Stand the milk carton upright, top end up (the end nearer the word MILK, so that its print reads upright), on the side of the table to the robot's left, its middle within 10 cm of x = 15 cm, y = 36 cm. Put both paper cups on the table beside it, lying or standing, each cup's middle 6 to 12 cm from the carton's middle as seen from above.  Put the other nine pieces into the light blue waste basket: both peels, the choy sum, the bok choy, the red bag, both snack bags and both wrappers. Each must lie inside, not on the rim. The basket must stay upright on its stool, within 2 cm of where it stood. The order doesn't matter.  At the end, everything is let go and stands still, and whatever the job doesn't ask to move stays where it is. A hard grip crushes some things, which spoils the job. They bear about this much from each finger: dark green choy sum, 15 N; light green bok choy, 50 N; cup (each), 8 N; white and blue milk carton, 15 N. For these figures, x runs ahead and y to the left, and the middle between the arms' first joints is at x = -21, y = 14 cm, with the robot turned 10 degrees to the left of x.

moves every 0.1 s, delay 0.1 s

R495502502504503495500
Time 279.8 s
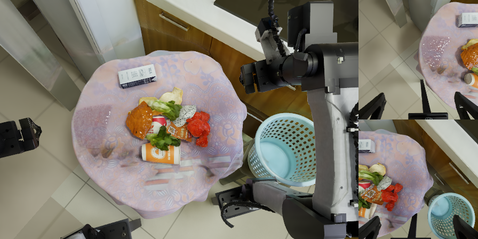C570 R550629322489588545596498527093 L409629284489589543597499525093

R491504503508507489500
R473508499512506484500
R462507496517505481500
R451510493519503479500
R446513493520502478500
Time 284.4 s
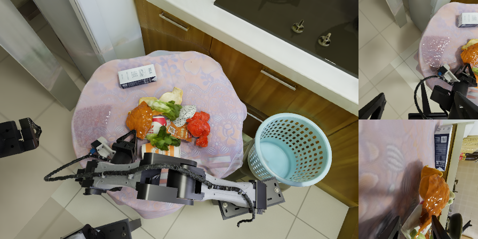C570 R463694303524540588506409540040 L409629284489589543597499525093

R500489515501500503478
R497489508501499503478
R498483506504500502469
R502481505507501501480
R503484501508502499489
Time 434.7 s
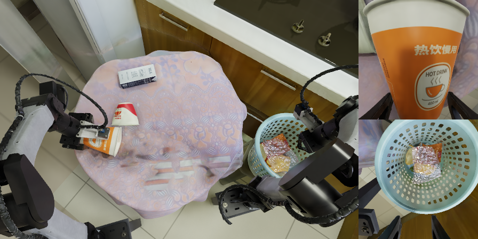C570 R602686291500600500594500535040 L424694300518598499485502401078

L502512491496501498500
L502511492496501498500
L501507494498501498500
L500503497
hold
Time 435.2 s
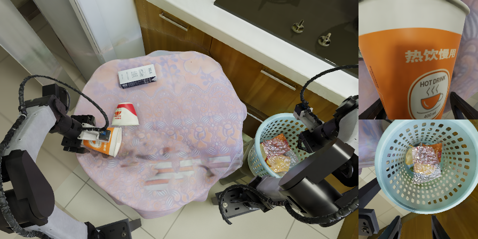C570 R602686291500600500594500535040 L424697298519598496484499401081

hold
L502498501
L502498501
L501498501
hold
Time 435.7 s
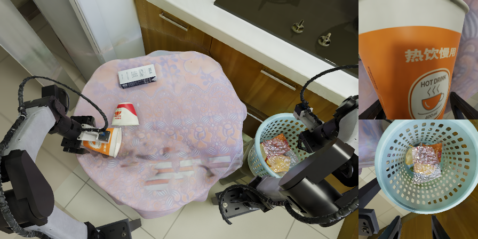C570 R602686291500600500594500535040 L424697298520598496484499401081

hold
hold
R489499504498509501500 L502485493497500499500
R477498507497518502500 L504471486493500498500
R459496516495526504500 L504449485493500498500
R447494521494531505500 L503429487495500499500
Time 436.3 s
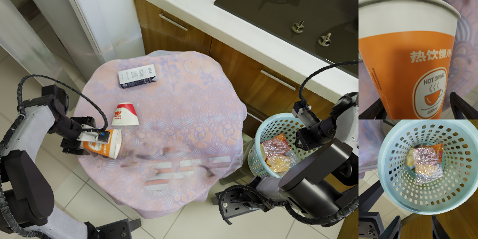C570 R597685294499600498597502526040 L425693296522597491484494401081

R436494527493534506500 L494419489499498500500
R432492531493537506500 L486417487500496500500
R429492534493538507500 L471430480502482499500
R428494534491538508500 L462441474503470498500
R428495533490538508500 L452453465503463497500
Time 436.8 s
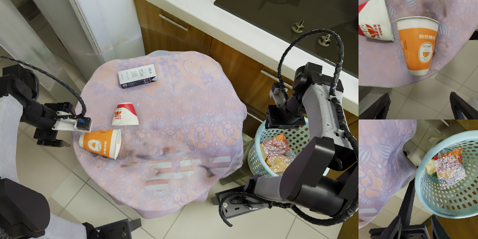C570 R573682306494600494600506499040 L418667296521598499494501400081

R428495534490537508500 L447457464505460498500
R428495533490537507500 L449463468505464499500
R428495533489536507500 L455467472505468499500
R428495533489536507500 L467474482504477500500
R428496533488535506500 L475479487504483500500
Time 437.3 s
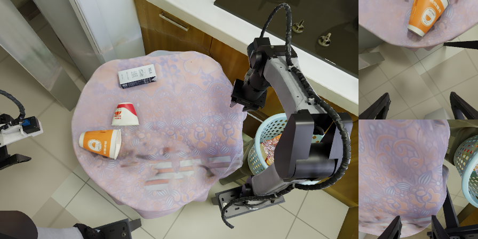C570 R545679322483598490592512464040 L395654283519597515540507409081

R428497532488535506500 L488485494503490500500
R429497532488534505500 L496490498502494500500
R430498531487534505500 L500493500501497500500
R430498531487534505500 L501493501
R430500531487534505500 L501493501
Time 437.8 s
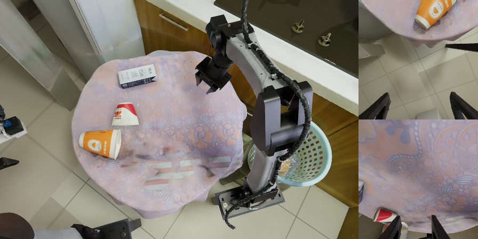C570 R516676338473596491573514433040 L390651280517597519549508413081

R430502532487533505500 L500493501
R431508533488533505507 L500494501
R432514533489533504507 L501496501
R438521529491529505523 L501498500
R443525527494525506519
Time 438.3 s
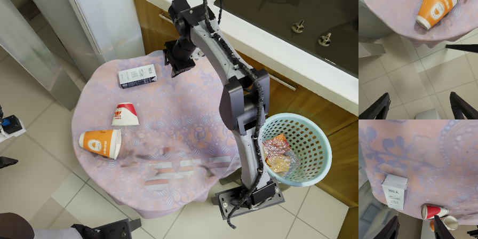C570 R489675355462593496543514411051 L390649280517596520551509414081

R458525519495518504519
R468523516497512503509
R481517510498507502505
R490513505499504501500
R494511502
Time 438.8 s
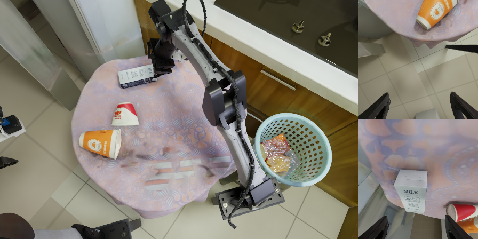C570 R476680361458591500526512404073 L390649280517596520551509415081

R495511502
R496510501
R496509500
R496510500
R497509499
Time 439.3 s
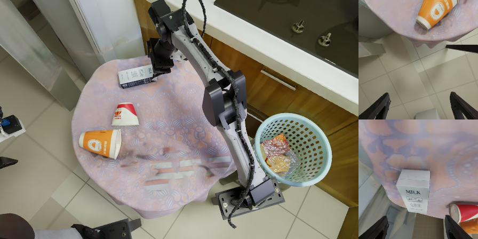C570 R475681362457590501524512404073 L390649280517596520551509415081

R498508499
R500507499
R501505500
R501502500
hold
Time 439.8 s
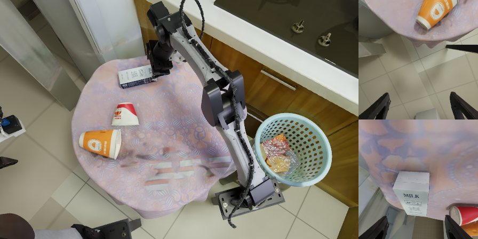C570 R474683361458591500525511404073 L390649280517596520551509415081

hold
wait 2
R492505505503499501500
R483512509505499502500
R477522509505499502500
R474529507504499502500
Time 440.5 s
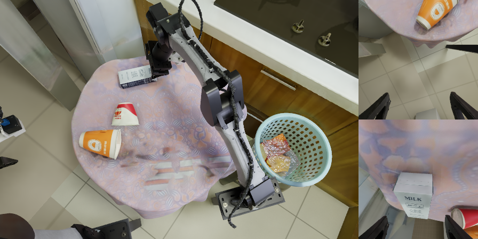C570 R472686362457590501525513404073 L390649280517596520551509415081

R478527504503499501500
R484524503
R490519502501500499500
R493516501
R496510502
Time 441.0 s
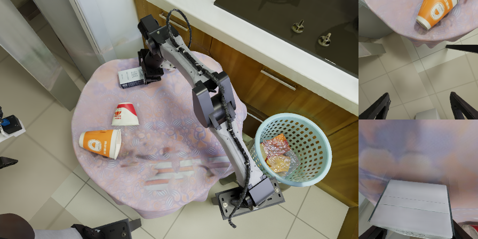C570 R465696362456590500527513405073 L390649280517596520551509415081

R497503503
R498500503502501500495
R499500502501501499495
R500500501501501499495
hold
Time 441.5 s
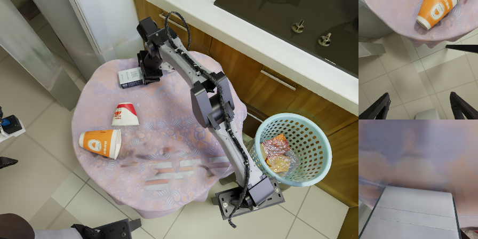C570 R464698362456590501527514405069 L390649280517596520551509415081

R500499501501500499495
hold
hold
hold
hold
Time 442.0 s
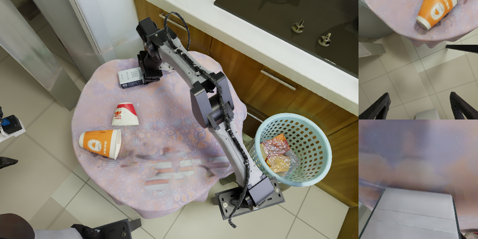C570 R465698362457590501527514405064 L390649280517596520551509415081

hold
hold
hold
R500501499500500500495
R500502499500500500495
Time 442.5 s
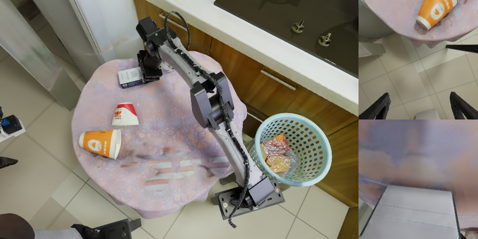C570 R464698363457590502526514405063 L390649280517596520551509415081

R500501499500500500495
hold
hold
hold
R500501499500500500495
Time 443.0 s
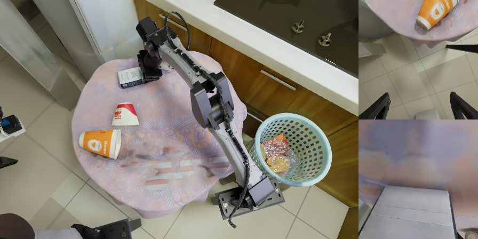C570 R464698363457590502526514405059 L390649280517596520551509415081

R500501499499500500509
hold
hold
R503494496
R506486492497500499500
R509472488497500499500
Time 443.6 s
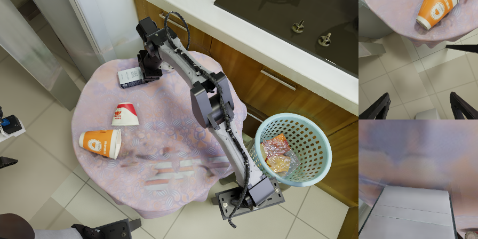C570 R464698363457590502526515405059 L390649280517596520551509415081

R512456485
R514437483
R513418485
R508415494506500505500
R504420500509500507500
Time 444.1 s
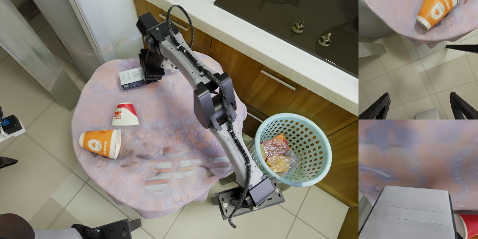C570 R467688358460591498527509404059 L390649280517596520551509415081

R505445499506500505500
R504463500504500503500
R504476499503500502500
R504484499
R504491499
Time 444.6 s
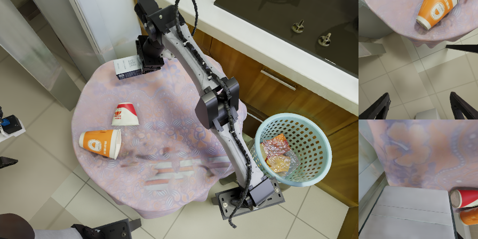C570 R468674358457590502526515405059 L390649280517596520551509415081

R502481502503500503500
R501477504505500503500
R500479503504500503500
R500484501503500502500
R501493500
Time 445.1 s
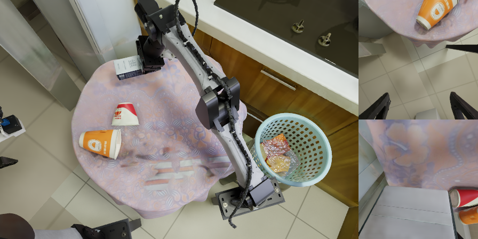C570 R468671358456590504526517405059 L390649280517596520551509415081

hold
R501505500
R501507500
R501507500
R501506500
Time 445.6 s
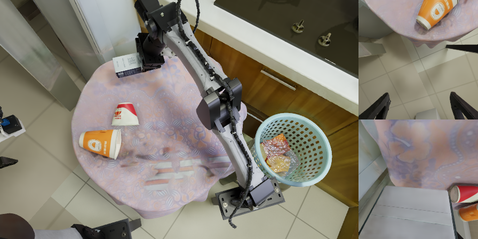C570 R468669358455589505526518405059 L390649280517596520551509415081

R500506501
R500506500
R500505501
R500505501
R500505501
R495502504508495499500
R490500507516490497500
R484493502525484495500
R476475499534479495500
R469461491539474495500
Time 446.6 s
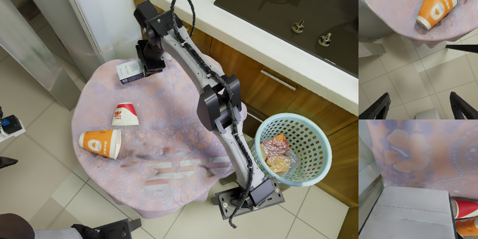C570 R468677357461592506536521409059 L390649280517596520551509415081

R465456491542471495500
R467462491542471494500
R471469491541472493500
R472472491541472492500
R470469491541472493500
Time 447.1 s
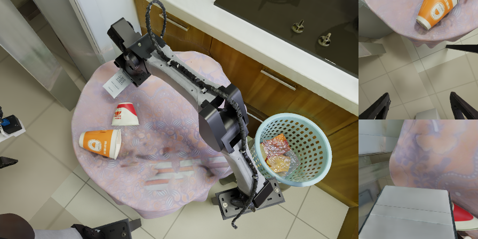C570 R457671347464589527569545444059 L390649280517596520551509415081

R468464491542472494500
R467461490542472495500
R468460489542472495500
R467460489542472496500
R467460488542472496500
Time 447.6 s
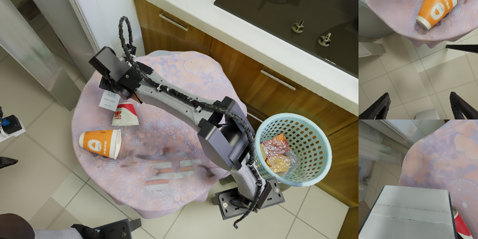C570 R447670338460579546588547495059 L390649280517596520551509415081

R467459487542472496500
R466457485542472497500
R465456483542471498500
R467456484542471499500
R468458485542472499500
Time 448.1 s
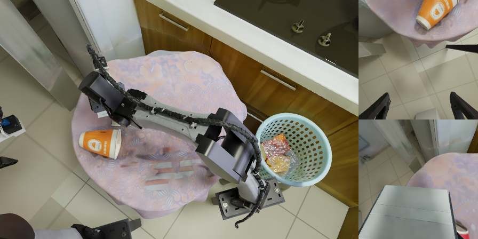C570 R437668329448564556584528547059 L390649280517596520551509415081

R473463487538475502500
R476466488535478505500
R478487487525485507500
R477504485516490507500
R479512487510494507500
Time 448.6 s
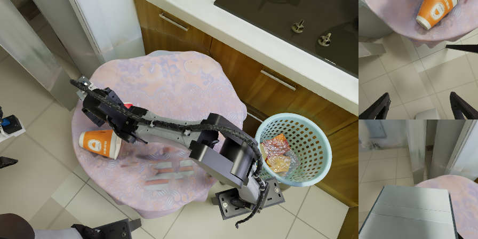C570 R431670324435549558567501574059 L390649280517596520551509415081

R484522491505497505500
R493525496503499503500
R496520499502500503500
R495506499502500505500
R495501499502500504500
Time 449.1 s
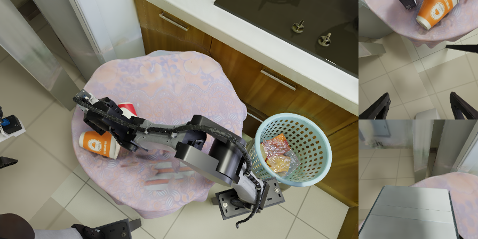C570 R428680321433547557564498577059 L390649280517596520551509415081

R496500498501500503520
R496499498501500503521
R496498498501500503512
R496499498501500503500
R496499498501500503500
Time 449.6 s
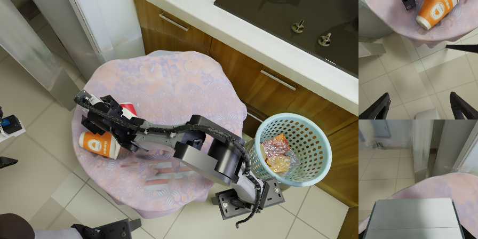C570 R428680321432546557564498577079 L390649280517596520551509415081

R497500498
R498499499
R499498500
hold
hold
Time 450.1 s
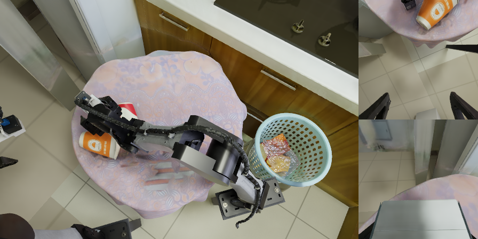C570 R427680320431544557564499577079 L390649280517596520551509415081

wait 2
R508495494
R516489489500501500500
R530480478499501499500
R536460471500500500500
R550453467495496495500
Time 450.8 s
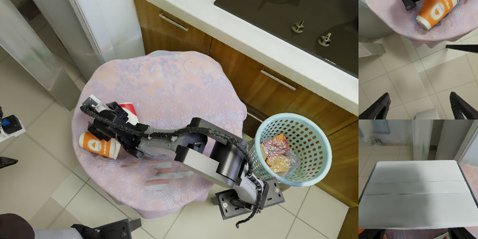C570 R434684316434549557564497577079 L390649280517596520551509415081

R561461467490493488500
R574473474485490480500
R581485479482487474500
R584489486481487473500
R583487486481487474500
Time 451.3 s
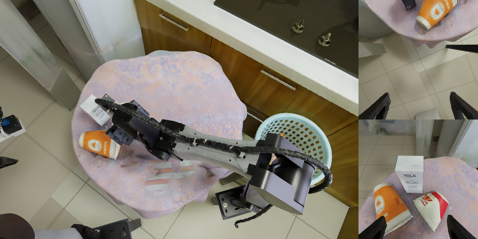C570 R456666308437562547558497581079 L390649280517596520551509415081

R569479487484488480500
R557472488488489485500
R540473492492492491500
R528475496495494495500
R517482495497495498500
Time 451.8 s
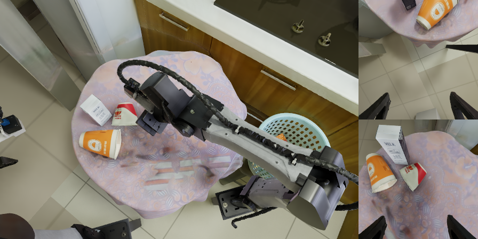C570 R478658310448579534553498585079 L390649280517596520551509415081

R511486493498496499500
R507488491499496500500
R505486493499497502500
R504485494500497502500
R503485494500497503500
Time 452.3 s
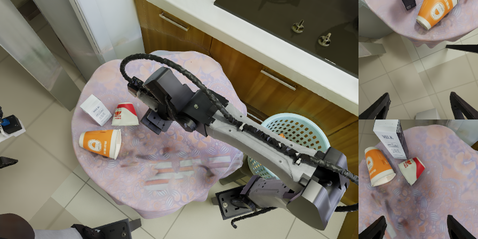C570 R481658309450581531551498586079 L390649280517596520551509415081

R503486496500498503500
R502490498
R501497499
hold
R500503500
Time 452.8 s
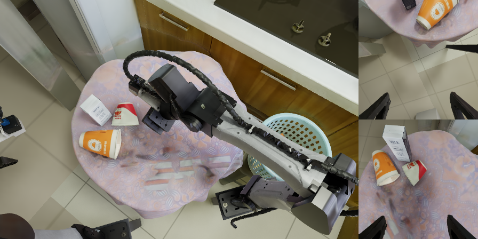C570 R481653308447579530549500587079 L390649280517596520551509415081

R500502500
R500502501
R500502501
R500502501
R500502501
R500502501
R500502501
R500502500
R499502500
R499502500
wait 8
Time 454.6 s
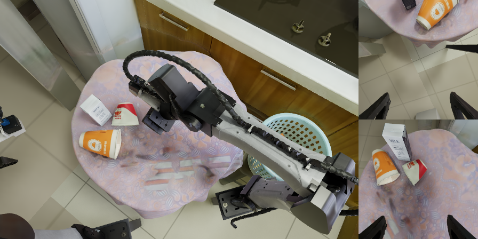C570 R481654308448580530549500587079 L390649280517596520551509415081

done
